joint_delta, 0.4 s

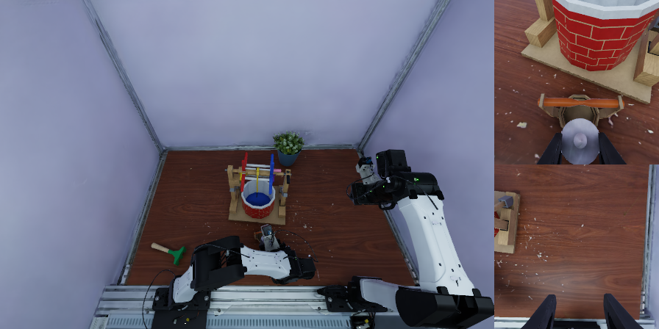R joints -3 74 86 -79 -2 -4, 266 -313 268, 40 0 -92, 2 -100 0, 49. L joints -81 120 76 -57 -54 -105, 187 -3 60, 78 24 -58, 31 -95 3, 35. Camera -104 50 895, 64 3 -77, 1 -100 -3

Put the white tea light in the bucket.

R500500500500500500501 L530499469578494560465
